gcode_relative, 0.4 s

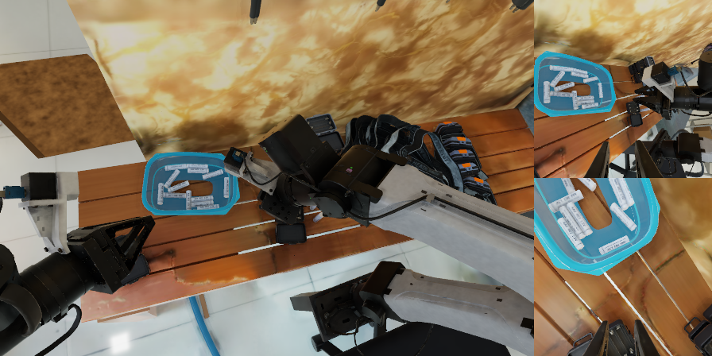R 248 -174 86, 34 18 -92, 73 -66 14, 25. L 217 39 192, 47 -76 -45, -33 -63 70, 24. Camera 89 -30 615, 32 -26 -91, -32 -93 16

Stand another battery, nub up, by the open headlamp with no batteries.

T1 G91 G1 X29.5 Y45.8 Z-2.5 A-3.9 B1.6 C16.0 S24.6
T2 G91 G1 X0.0 Y0.0 Z0.0 A0.0 B0.0 C0.0 S25.3
